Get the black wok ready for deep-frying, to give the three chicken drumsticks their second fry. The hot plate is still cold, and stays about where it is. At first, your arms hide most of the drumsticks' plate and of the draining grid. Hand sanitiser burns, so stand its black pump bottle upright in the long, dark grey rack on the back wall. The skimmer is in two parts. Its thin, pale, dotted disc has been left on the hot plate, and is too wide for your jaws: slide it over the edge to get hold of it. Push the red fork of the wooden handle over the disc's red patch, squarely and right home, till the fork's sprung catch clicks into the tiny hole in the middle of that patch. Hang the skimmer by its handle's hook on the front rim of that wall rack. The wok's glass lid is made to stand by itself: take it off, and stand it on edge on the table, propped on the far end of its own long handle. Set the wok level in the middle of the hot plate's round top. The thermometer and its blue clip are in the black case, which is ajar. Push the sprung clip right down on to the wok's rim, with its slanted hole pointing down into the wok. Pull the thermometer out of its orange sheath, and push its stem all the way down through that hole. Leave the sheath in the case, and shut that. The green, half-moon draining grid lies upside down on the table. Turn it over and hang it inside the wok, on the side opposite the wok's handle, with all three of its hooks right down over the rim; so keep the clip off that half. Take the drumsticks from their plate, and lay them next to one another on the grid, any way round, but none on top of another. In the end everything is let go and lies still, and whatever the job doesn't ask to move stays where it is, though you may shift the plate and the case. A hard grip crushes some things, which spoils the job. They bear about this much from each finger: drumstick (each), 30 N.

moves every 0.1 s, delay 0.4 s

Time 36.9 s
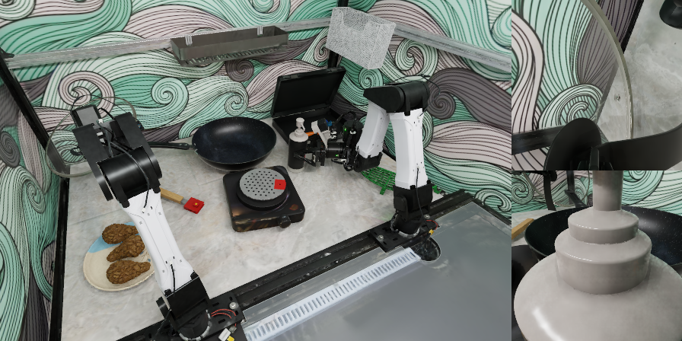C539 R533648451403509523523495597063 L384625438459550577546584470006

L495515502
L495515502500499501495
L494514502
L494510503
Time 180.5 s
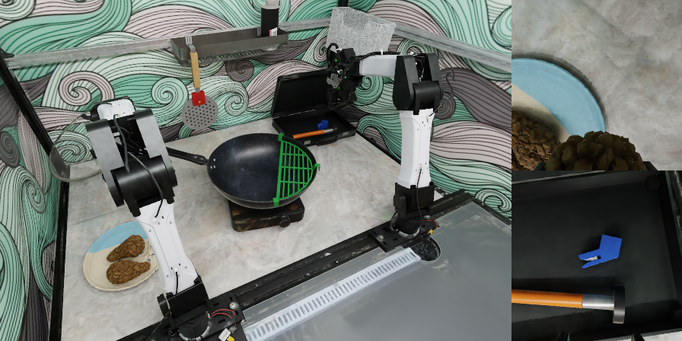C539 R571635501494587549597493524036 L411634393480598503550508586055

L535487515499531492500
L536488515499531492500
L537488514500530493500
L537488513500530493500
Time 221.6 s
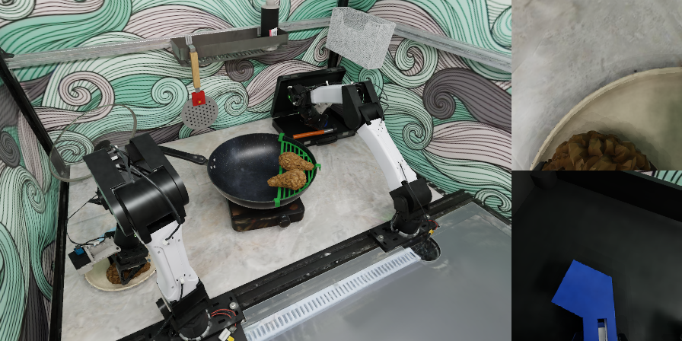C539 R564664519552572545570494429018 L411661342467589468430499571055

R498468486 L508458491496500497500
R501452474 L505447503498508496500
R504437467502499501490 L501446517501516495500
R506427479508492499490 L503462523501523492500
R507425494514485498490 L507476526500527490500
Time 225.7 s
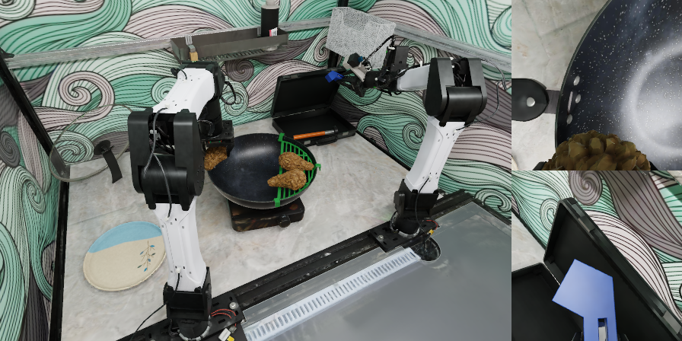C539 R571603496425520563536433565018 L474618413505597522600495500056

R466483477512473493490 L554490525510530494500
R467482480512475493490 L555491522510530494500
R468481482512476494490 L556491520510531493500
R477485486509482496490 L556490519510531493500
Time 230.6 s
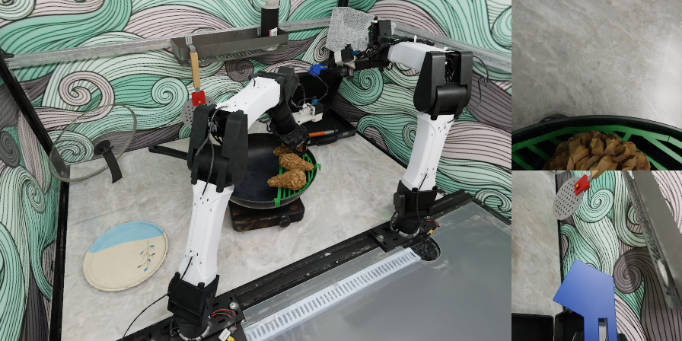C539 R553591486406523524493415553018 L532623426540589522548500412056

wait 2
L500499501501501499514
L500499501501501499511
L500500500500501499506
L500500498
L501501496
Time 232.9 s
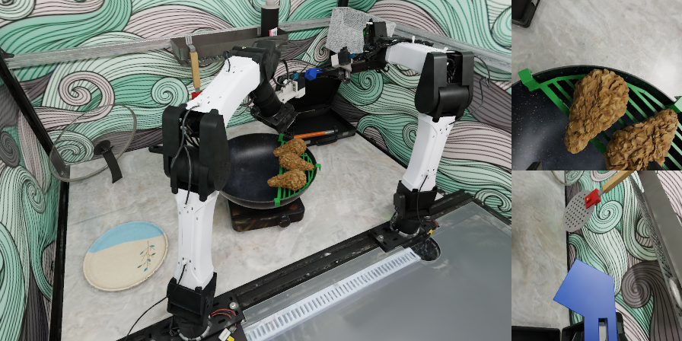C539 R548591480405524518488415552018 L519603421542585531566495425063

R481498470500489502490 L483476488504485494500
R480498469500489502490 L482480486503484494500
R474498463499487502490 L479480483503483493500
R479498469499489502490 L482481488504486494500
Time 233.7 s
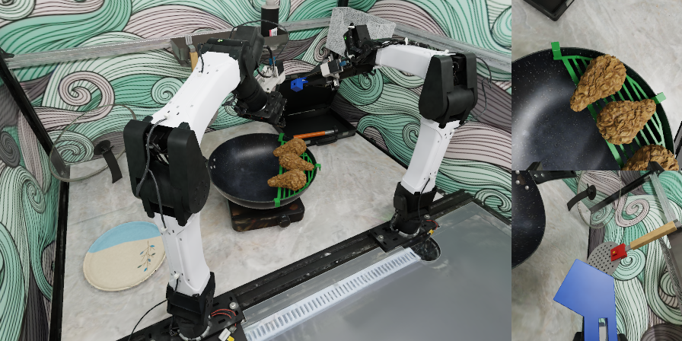C539 R533591460403525497476415548018 L509590412542579544582487445063

R481497471499490502490 L484483487504486493500
R480496471499490502490 L484485486504485493500
R475497465499488502490 L481487484504484492500
R480497472499490502490 L484487487504486493500
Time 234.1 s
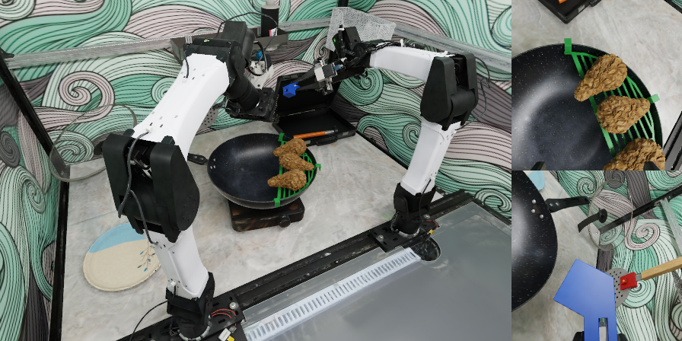C539 R525591450404525486471415545018 L504586407542576551587482455058

R480497474499491502490 L484486488505486492495
R479497473498491502490 L485487488504486492495
R475498467498489502490 L482490485504485491500
R479497473498491501490 L485490488504487493500
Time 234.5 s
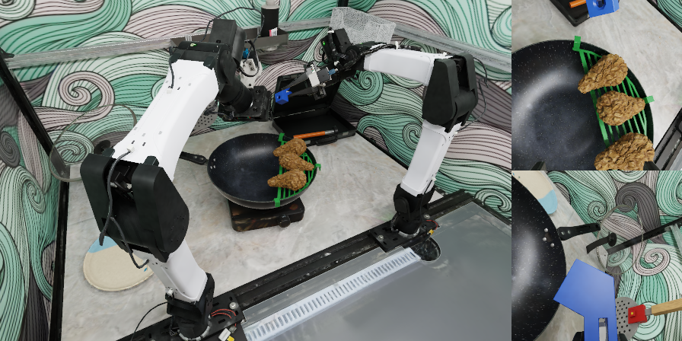C539 R518591440406525475466415541018 L500582402541572557591476465058

R480498475499491501490 L485490487504487492500
R478498475499491501490 L485491487504486491500
R473498469499489501490 L483493485504485490500
R476498477499492501490 L486493488504487492500
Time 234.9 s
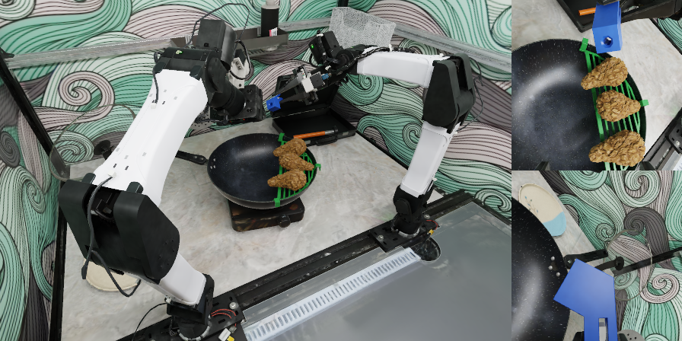C539 R510591429410524464462415537018 L495579396539567563592469476054

R475499480499492500490 L486492488505487491495
R473501480498492500490 L486494488505487491495
R470502475498490499490 L484497487504486490500
R474503479498492499490 L486494489504488492500
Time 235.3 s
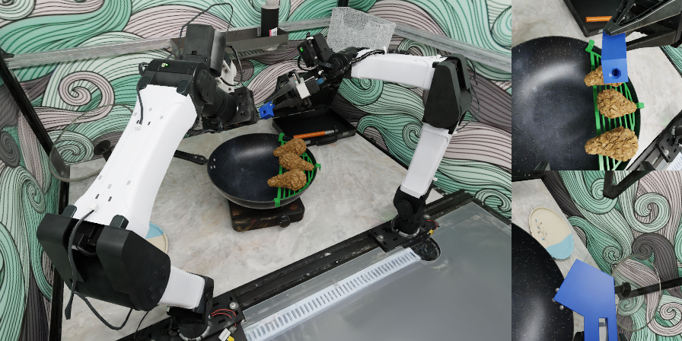C539 R505590419414524455459415533018 L492577391538563568591462484054

R476502484499494499490 L488494491505489493500
R479502488499495500490 L490497494504491494500
R479501489499495500490 L490501494503492495500
R481502491499496500490 L490499495503493496500
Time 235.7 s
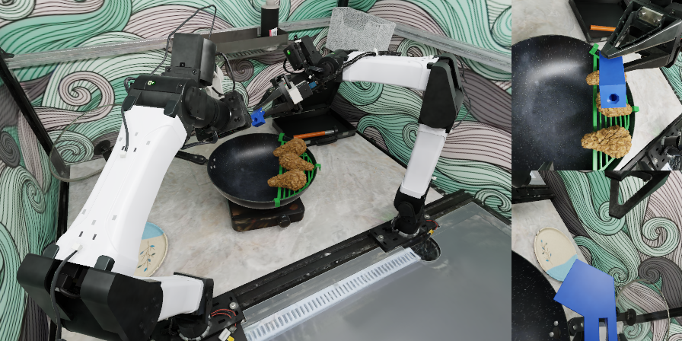C539 R497590408420523444456415528018 L487576385536557574588453493049

R483502494499497500490 L492498497504494497500
R485502496499497500490 L493498498504494498500
R485502497 L493499498503495498500
R485502498500498500490 L493498499503495498500
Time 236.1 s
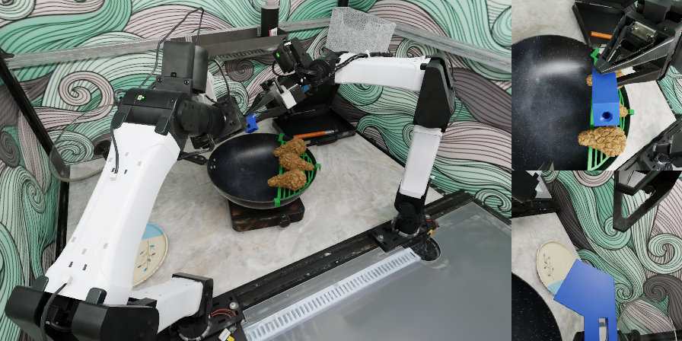C539 R494590403424523440454415525018 L486576382535554576586449496049

R486503497499498499490 L494498499503495499500
R486503498499498499490 L494499498503495499500
R488504499 L495499499503496499500
R490505502 L495499500503496499500
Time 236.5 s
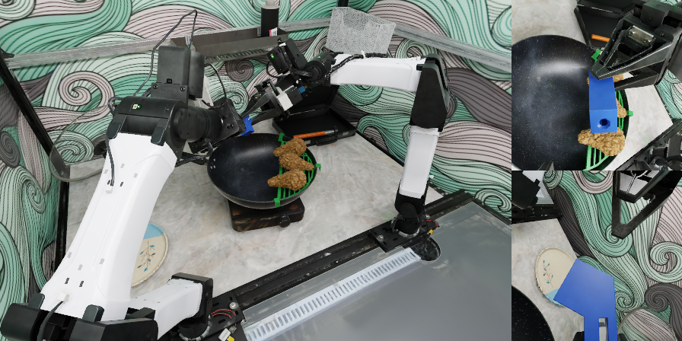C539 R491590400426523437454415524018 L484576381535552578585447498049

R491505503 L496498502503497500500
R491505504 L496498502503497500500
R491505504 L497499503502497500500
R491505504 L497499503502497500500
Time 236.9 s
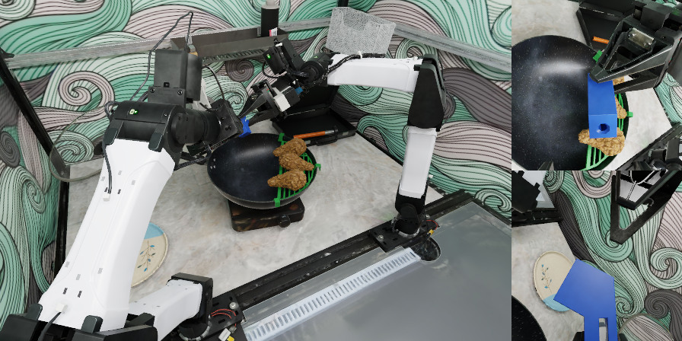C539 R489589398427523436454414522018 L483576379534551579584445499049

R493505503 L497499502502498500500
R496503502 L497498501
L499498501
R500498500
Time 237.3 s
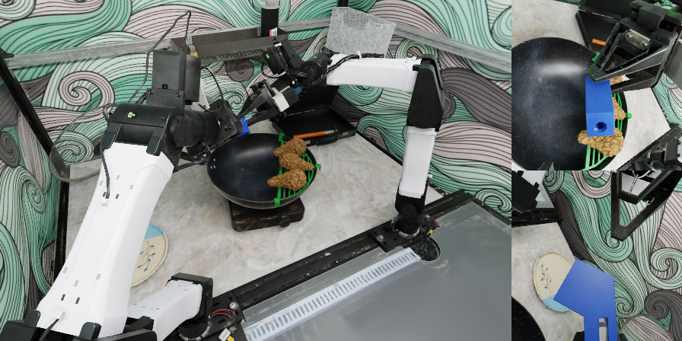C539 R489589398427523436454414522018 L483575379533550580583445500049

hold
hold
hold
L503505511498500500500
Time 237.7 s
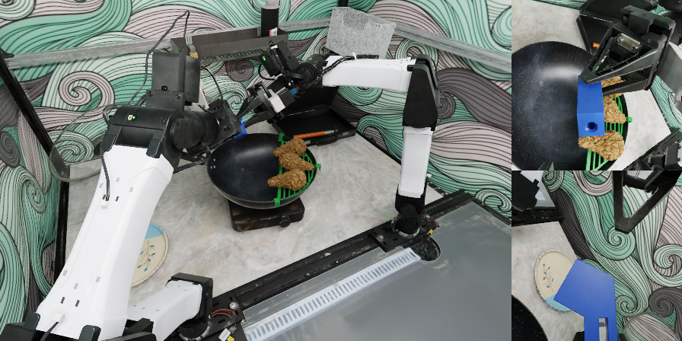C539 R487591399427523436452415524018 L482575379532549581583445500049

L505508520498500499500
L506510524497500498500
L507511522
L507508517
L506505514501499499500
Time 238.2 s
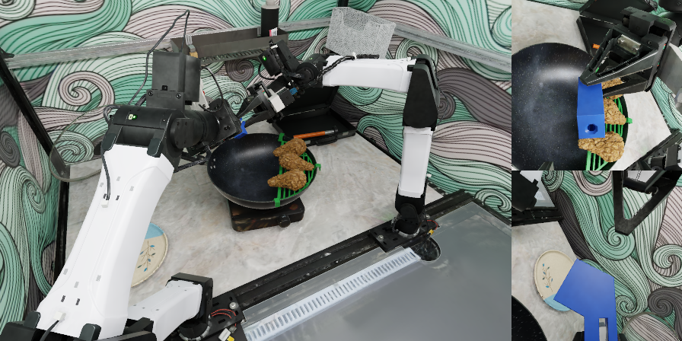C539 R487591399427523436452415524018 L483575380532549581583445500049

L505503510
L506503508501500500500
L506506507
L506507506
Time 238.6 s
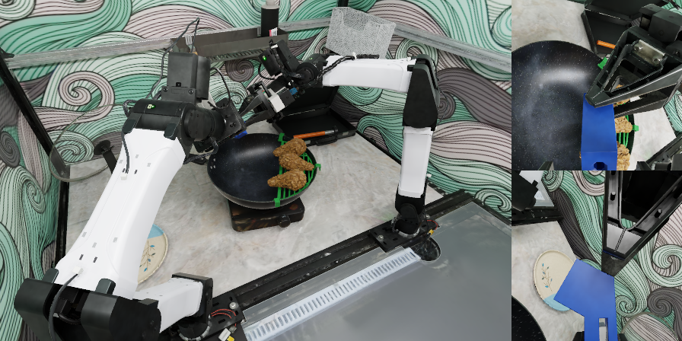C539 R487590399427523436453415523018 L484580388532553579583444504049

L506508506499501500500
L505507505
L505504503
L504503501
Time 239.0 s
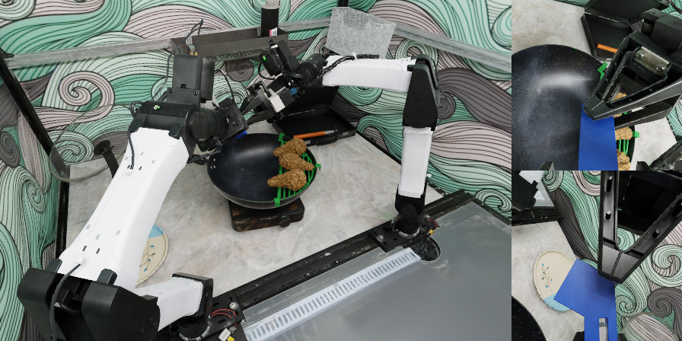C539 R487590399427523436453415523018 L485582391531552580583444504049

L504501500
L504502499
L504502499
L504502499
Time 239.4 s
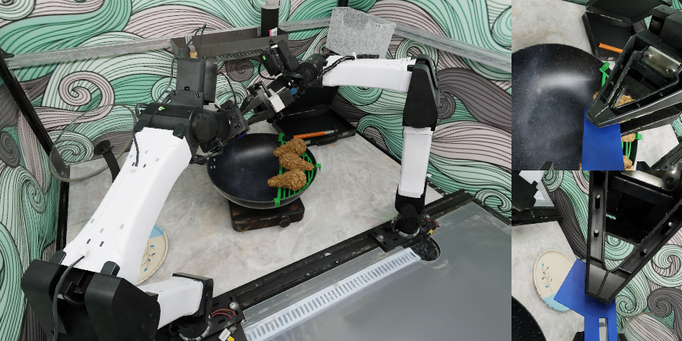C539 R487590399427523436453415523018 L485583392531552579583444504049

L503501499
hold
hold
hold
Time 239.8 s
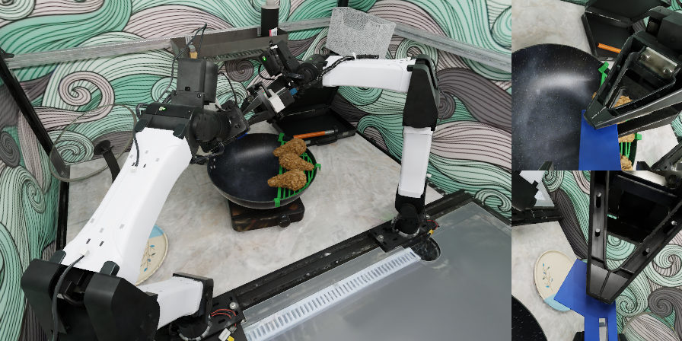C539 R487591399427523436452415524018 L486583392531552579583444504049

L500501500499501500460
L500501500499501500460
L500501500499501501471
L499501500499500501478
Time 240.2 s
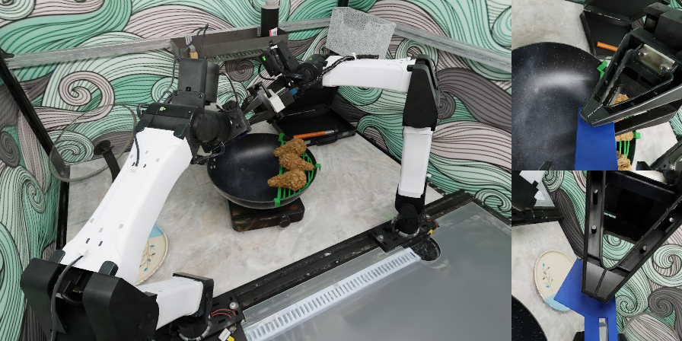C539 R487591399427523436452415524018 L486583392532552579583444503049

L499501500499500501478
L499501500499500501478
hold
hold
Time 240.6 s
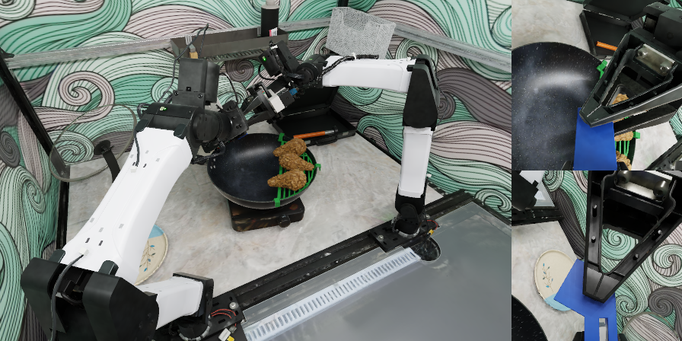C539 R487591399427523436452415524018 L486583392532552579583444503024

hold
hold
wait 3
R500499500501500500517
R500499500501500500517
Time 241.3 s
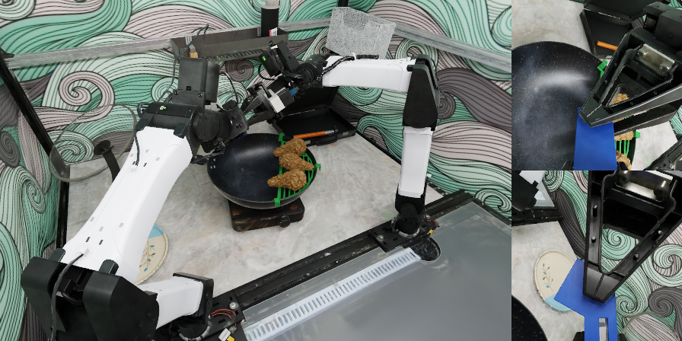C539 R487591399427523436452415524018 L486583392532553579583444503024

R500499500500500500515
L500496500
L500494500503499498490
L500494500503500498490
R510496510 L500494500503500498490
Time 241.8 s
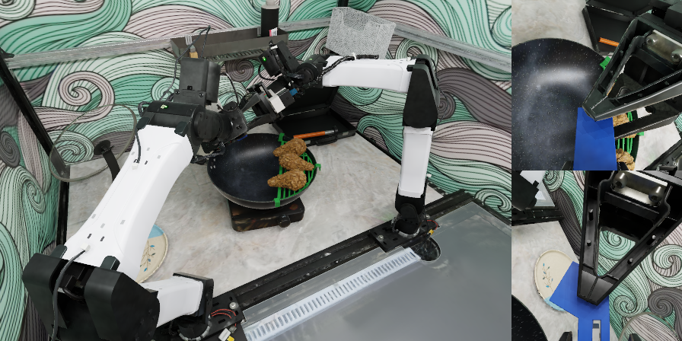C539 R487591399427523436452415523033 L486585392532555577584446504024

R521493521499500499500 L500495501
R521492520 L500497502
R513498522495505493500 L499507502494497494490
R503510517491509486500 L497515500487495490490
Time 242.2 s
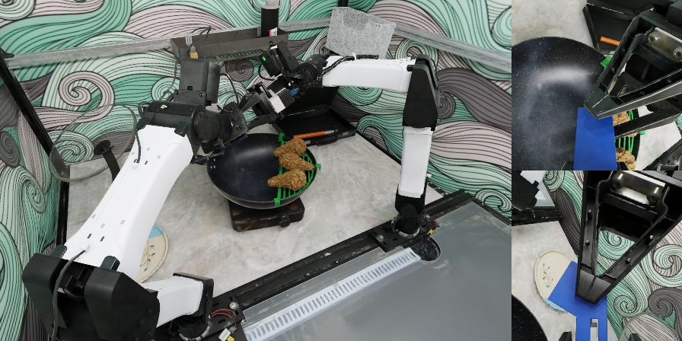C539 R488591399427524435452415523033 L486584392532554578584446504024

R498515519488513480500 L495523501480492486490
R494517524487516478500 L494527500476491484490
R493518528486518476500 L494524498476490483490
R492523533485520475500 L493522496477489482490
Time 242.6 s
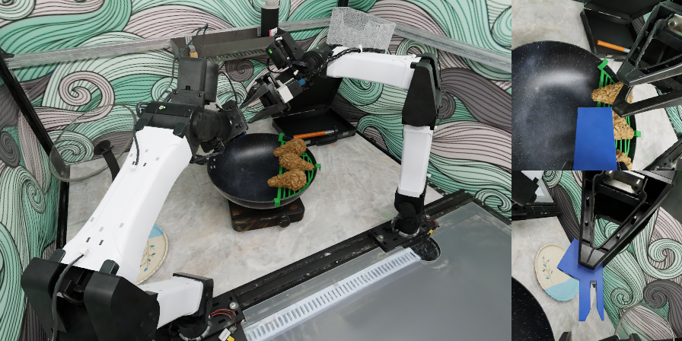C539 R493588405426524437451417526033 L485584392532554578582443506024

R492528535484522474500 L494520495477489482490
R493529535483522474500 L493520495476488482490
R495527535483523475500 L494518494477488481490
R495525536484523476500 L494517492477488481490
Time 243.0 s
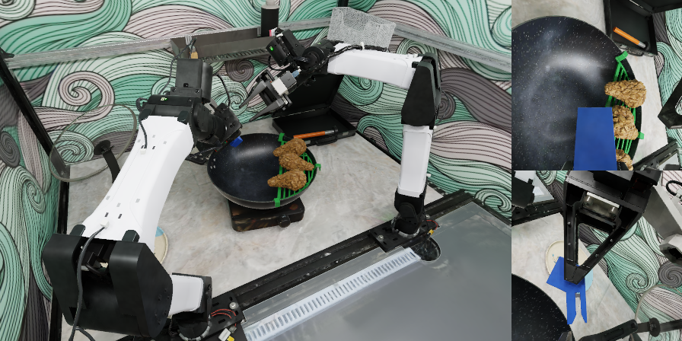C539 R493588407423530443443427538033 L482592394532563570573436525024

R497526535484523477500 L495516491477488481490
R497526535484523477500 L496515491478488482490
R499527534484523478500 L496514491478487482490
R499527534485523479500 L496514490478487481490
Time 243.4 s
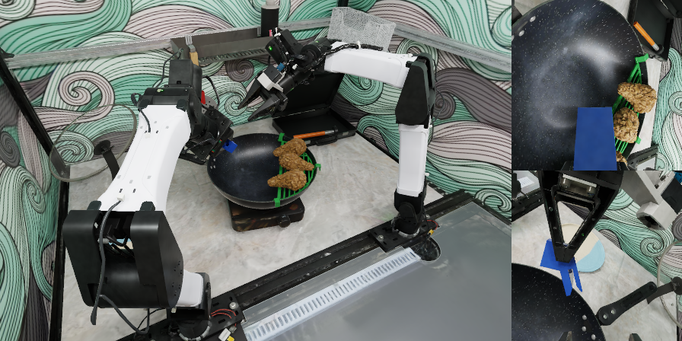C539 R493592414421539453439446558033 L478598395534571562557432546024

R501527534485524479500 L496512490478486481490
R501527535485524480500 L496511490478486481490
R502526535485525480500 L497510490478486480490
R503527535485525481500 L497509490478486480490
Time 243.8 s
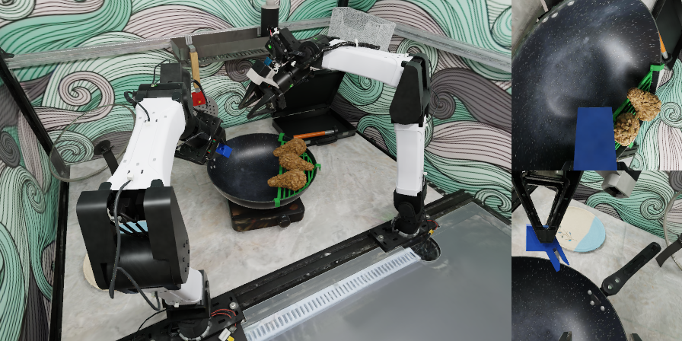C539 R493595420421548463444465575033 L474603395538575554539434565024

R504527534485525481500 L497508489478486480490
R505528534486525482500 L498507489478486480490
R506527535486526483500 L498506488478485479490
R508528535486526483500 L498505488478485479490
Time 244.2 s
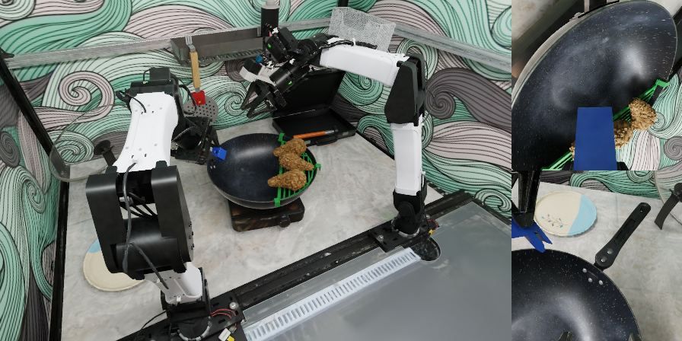C539 R494598426422557472456483588033 L470606394543577547518442579024

R508527535487527483500 L498505488478485478490
R509527535487527484500 L499503489478484478490
R510528534487527484500 L499503489478484478490
R511528534487527485500 L500501489478484478490
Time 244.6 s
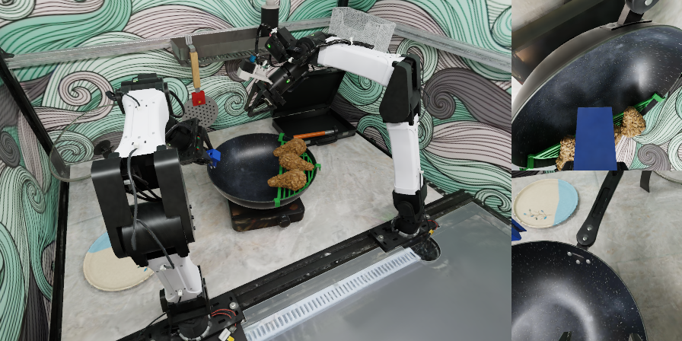C539 R496601432427566482477501597033 L466610393549577542494455589024

R512528535488528485500 L498500490479484477490
R513528534488528486500 L498500492480484477490
R513527533489528486500 L501510493481486479490
R514527533489528486500 L506519495483488482490
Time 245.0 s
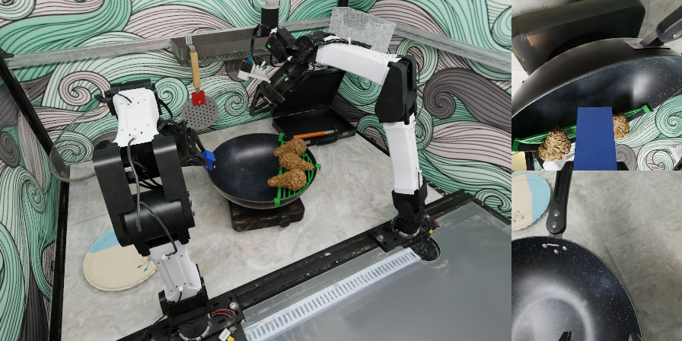C539 R497604438432572490498512599033 L464611392554574539476469592024

R515527534490529487500 L510517494486493486490
R516528533490529487500 L509512493488495489490
R518529533490530487500 L508504494491497491490
R518528533491530488500 L508503493492498492490
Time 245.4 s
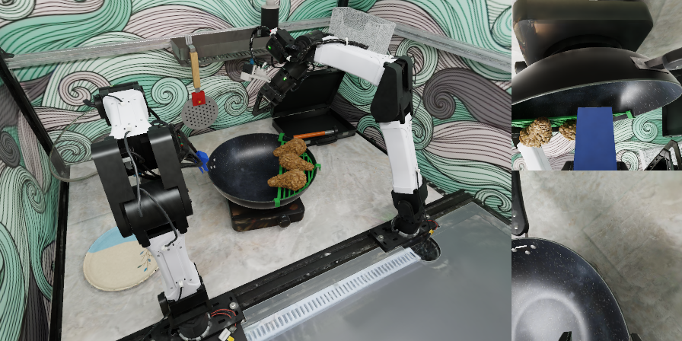C539 R500607444439579497523521595033 L461613392559571539459485590024

R519528533492530488500 L509503492492499492490
R520527532492530488500 L508504491492499492490
R520526532493530489500 L508504492493499493490
R521527532493531489500 L506503492494500495490
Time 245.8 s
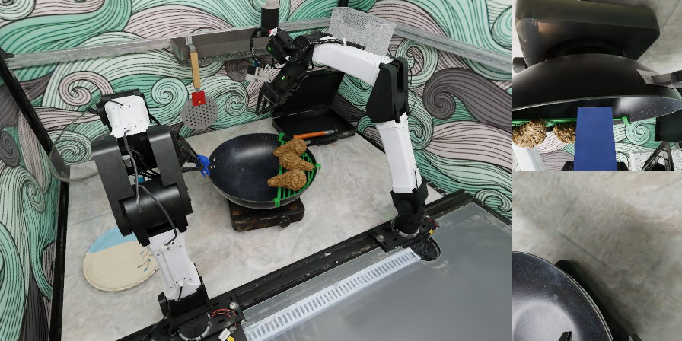C539 R502611450447585504548525584033 L461616392560570539454490588024

R523528531494531489496 L504501494496500497490
R523527531494531489500 L502500496
R524527531495531490500
R524526531496532490500
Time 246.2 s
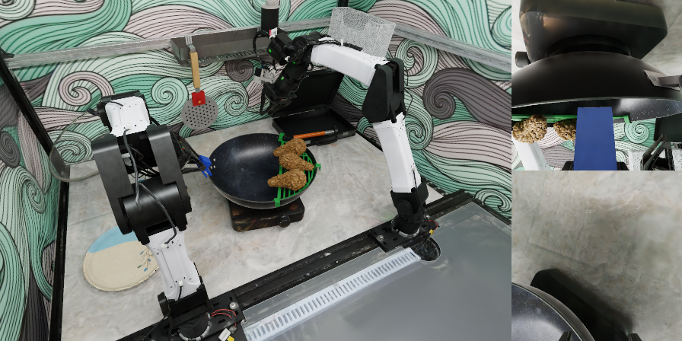C539 R506615456458590511572525564033 L463617391563568536453497588024

R526527530496532490500
R527527529497532490500
R527527529497532491500
R528526529498532491500
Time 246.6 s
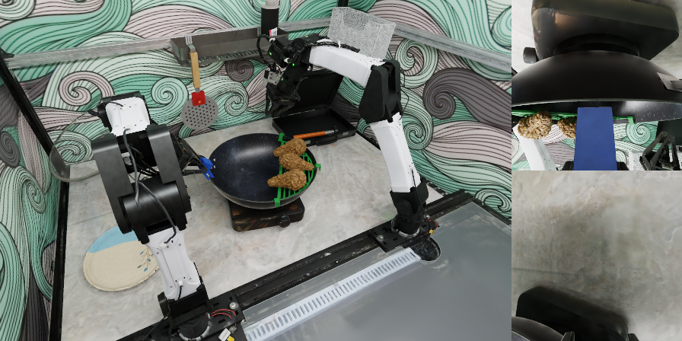C539 R510618462467593516586523545030 L463617390565568535453499588024

R529527528499532491500
R529526528499532490500
R530526527500532491500
R531526526500532490500
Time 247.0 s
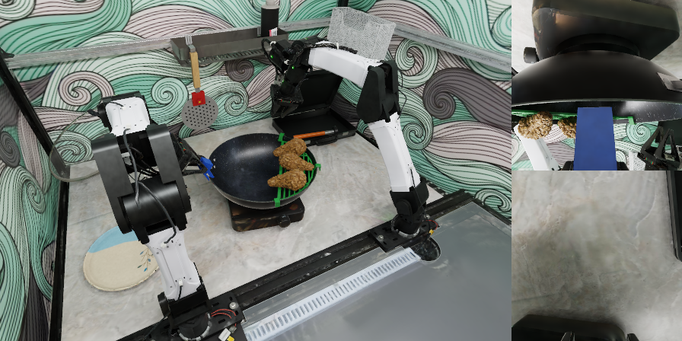C539 R514621467477595520596519519030 L463617390565568535453500588024

R533527525501533490500
R533527525501533490500
R534526524503533491500
R534524524504532491500
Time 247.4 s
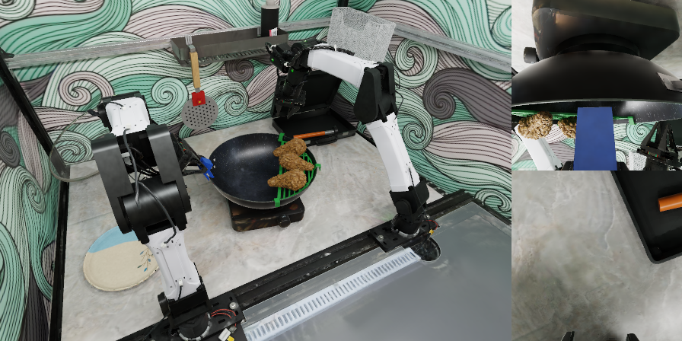C539 R519625474488596524599515492030 L463617390565568535453500588024

R535524523504532491500
R535526523505532490500
R536528522505532490500
R537527522506532490500
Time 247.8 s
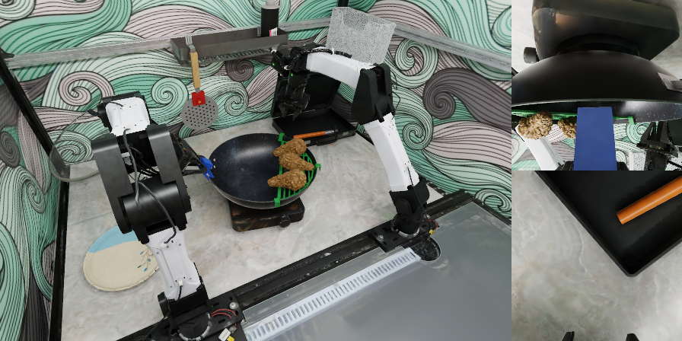C539 R525629480500596526592510461030 L463617390565568535453500588024

R537524522507532490500
R538524521507532490500
R538525521508531490500
R539523519509531490500
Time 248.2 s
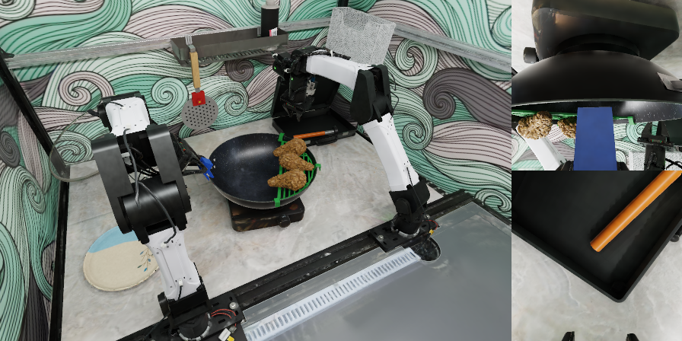C539 R531633486511595529578510438030 L463617390565568535453499588024

R539520518510531490500
R539520518510530490500
R533519514507523490500
R531518512507520490500
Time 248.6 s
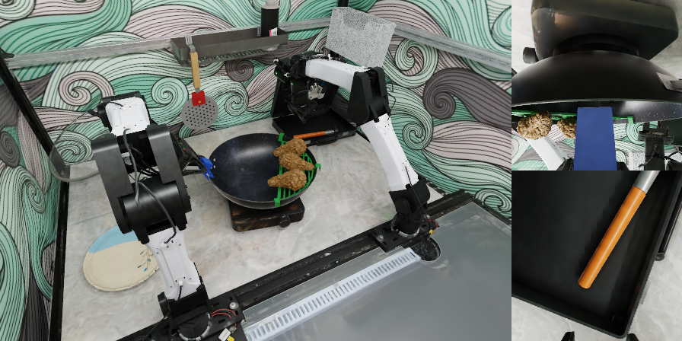C539 R537637491521593530561512422030 L463617390565568535453499588024

R530514511507519490500
R529513510507518490500
R527515509505515491500
R526516508504513491500
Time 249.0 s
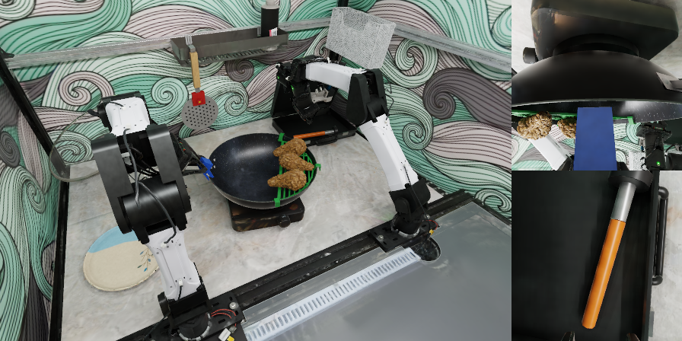C539 R544640496530590531541517411030 L463617390565568535453499588024

R525515507503511490500
R525517507503510490500
R524518507502510490500
R524519507501510490500
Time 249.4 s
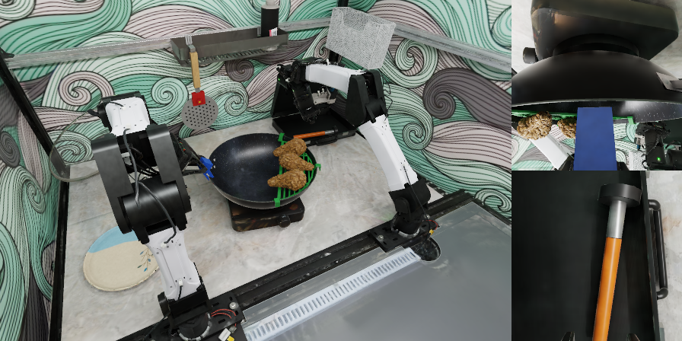C539 R548640498536588532528523407030 L463617390565568535453499588024

R522518506500508490500
R520515504500506491500
R518511502500504491500
R517510502500503491500
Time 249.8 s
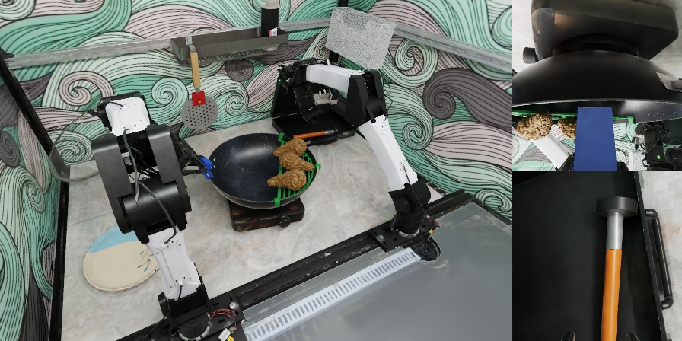C539 R550641500539586533522526406030 L463617390565568535453499588024

R517510502499503491500
R517510502499503492500
R515510501499502492500
R512509500498502494500
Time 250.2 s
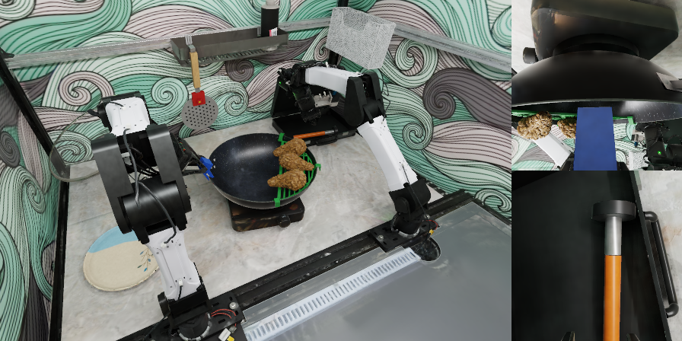C539 R551642501541586532519526405030 L463617390565568535453499588024

R507507499498501496500
R502504499
hold
R499496500
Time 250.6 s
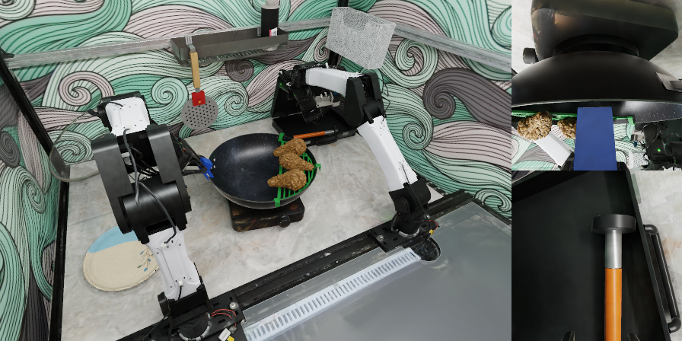C539 R554644501545583531518526405030 L463617390564568535453499588024

R498496501
R498496501
R498496501
R499499500
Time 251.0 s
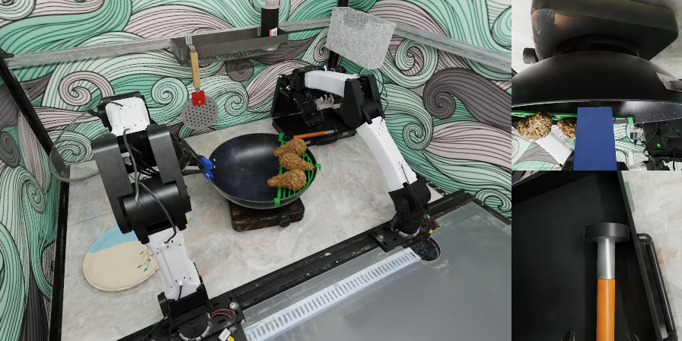C539 R556646501548582529518523404030 L463617390564568535453499588024

R499499500
hold
R501514502496500500500 L501502503
R504529505492500500500 L503505505500499500490
